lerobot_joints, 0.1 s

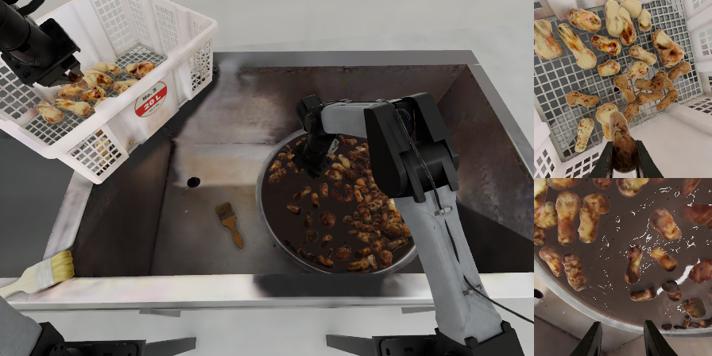R joints 18 158 112 -44 -6 66, 449 -132 -161, -3 10 -99, -73 -68 -5, 37. L joints 6 117 110 -59 1 -34, 487 352 165, 41 3 -91, 60 -76 25, 20. Camera 56 -4 552, 47 -2 -88, -2 -100 1
{"right_j1.pos": 18.2, "right_j2.pos": 158.3, "right_j3.pos": 111.9, "right_j4.pos": -43.5, "right_j5.pos": -5.8, "right_j6.pos": 65.6, "right_grip.pos": 40, "left_j1.pos": 6.2, "left_j2.pos": 117.0, "left_j3.pos": 110.5, "left_j4.pos": -59.1, "left_j5.pos": 1.0, "left_j6.pos": -34.4, "left_grip.pos": 22}

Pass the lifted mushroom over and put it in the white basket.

{"right_j1.pos": 19.3, "right_j2.pos": 161.3, "right_j3.pos": 110.9, "right_j4.pos": -41.2, "right_j5.pos": -2.2, "right_j6.pos": 70.3, "right_grip.pos": 41, "left_j1.pos": 6.7, "left_j2.pos": 121.6, "left_j3.pos": 106.6, "left_j4.pos": -54.7, "left_j5.pos": 0.0, "left_j6.pos": -33.9, "left_grip.pos": 20}
